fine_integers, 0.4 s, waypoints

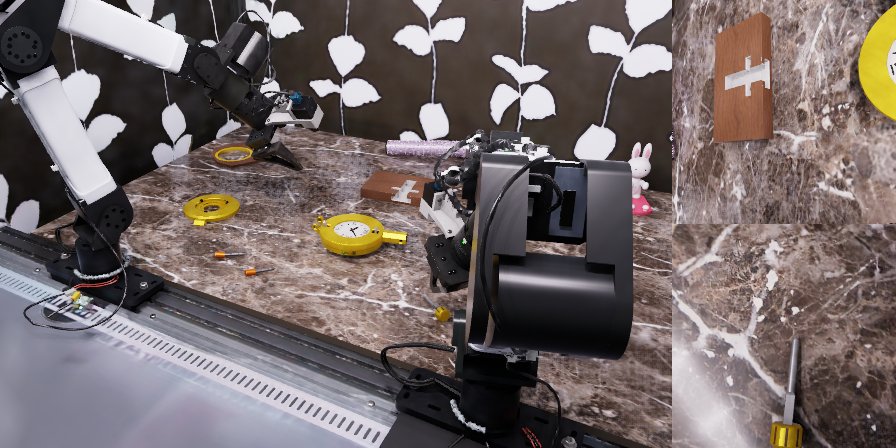R 157 -198 68, 32 43 -84, 79 -62 -1, 32. L 326 135 148, 53 -51 -68, -81 -7 -59, 79. Camera -500 -400 527, 76 44 -48, 49 -87 -1
15672,-19769,6759,-25155,-12156,-7233,3248,32577,13505,14771,-18818,20982,-12367,7921

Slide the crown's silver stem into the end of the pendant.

14564,-21062,5523,-25823,-11156,-7448,3244,32565,13500,14772,-18827,20992,-12350,7988
